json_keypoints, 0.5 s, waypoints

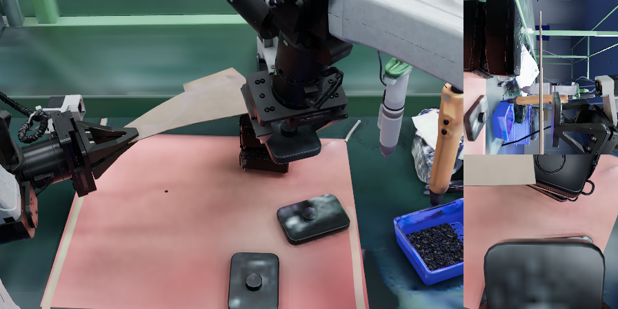R 308 -28 181, 28 8 -96, 29 -96 1, 63. L 331 182 146, 44 -90 0, 3 1 100, 3. Camera -249 1 704, 70 5 -71, 4 -100 -4
{"right": {"points": [274.7, -36.8, 296.2, 295.8, 12.2, 180.9, 320.2, -67.6, 181.6]}, "left": {"points": [278.1, 290.0, 146.3, 331.5, 182.5, 156.9, 330.9, 182.3, 134.4]}}

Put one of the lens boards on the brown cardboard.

{"right": {"points": [334.4, -10.5, 301.9, 352.8, 32.9, 186.2, 377.5, -32.3, 186.7]}, "left": {"points": [275.4, 285.6, 144.2, 321.8, 174.9, 153.6, 321.3, 174.8, 133.6]}}
